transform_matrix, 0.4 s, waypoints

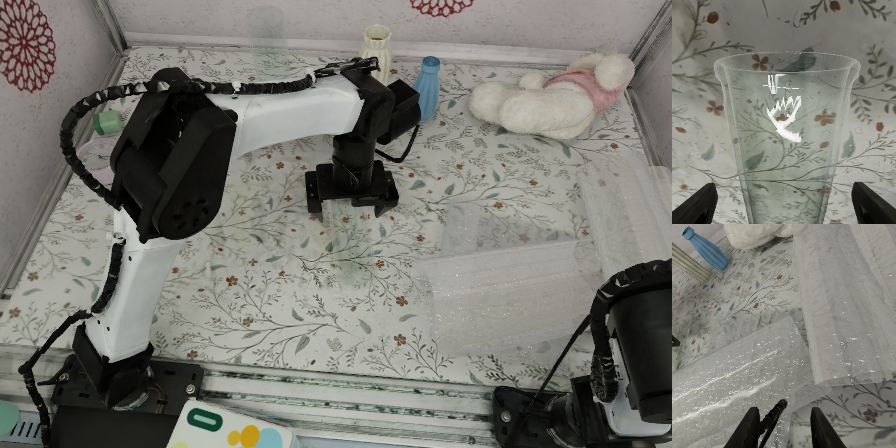R 130 -403 158, 74 27 -62, -7 -88 -47, 35. L 291 14 60, -5 2 -100, 19 -98 -3, 90. Camera -121 3 692, 52 4 -85, 8 -100 0
right matrix: 0.669 -0.068 0.740 0.130 -0.387 -0.882 0.269 -0.403 0.635 -0.467 -0.616 0.158; gripper: 0.035
left matrix: 0.981 0.188 -0.046 0.291 0.189 -0.982 0.021 0.014 -0.041 -0.029 -0.999 0.060; gripper: 0.090

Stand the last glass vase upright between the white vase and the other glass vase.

right matrix: 0.726 -0.065 0.685 0.153 -0.281 -0.937 0.209 -0.388 0.628 -0.344 -0.698 0.218
left matrix: 0.977 0.185 -0.102 0.291 0.185 -0.983 -0.009 0.012 -0.102 -0.010 -0.995 0.034; gripper: 0.091
